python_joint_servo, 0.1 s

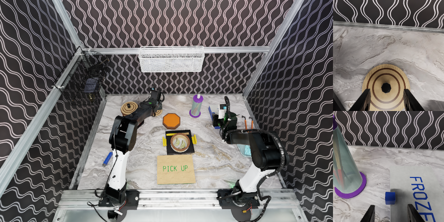R joints 4 101 42 37 -2 0, 465 -269 97, 92 9 -38, 10 -100 -1, 39. L joints -21 127 99 -17 -17 -20, 565 142 94, 73 4 -68, 8 -100 3, 42. Camera -124 53 879, 62 1 -78, 0 -100 -1
right.servo_j([0.074, 1.764, 0.724, 0.647, -0.032, -0.007])
right.gripper.move(0.039)
left.servo_j([-0.362, 2.212, 1.724, -0.299, -0.288, -0.341])
left.gripper.move(0.042)

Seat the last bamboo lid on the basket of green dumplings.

right.gripper.move(0.040)
left.servo_j([-0.366, 2.227, 1.708, -0.310, -0.300, -0.334])
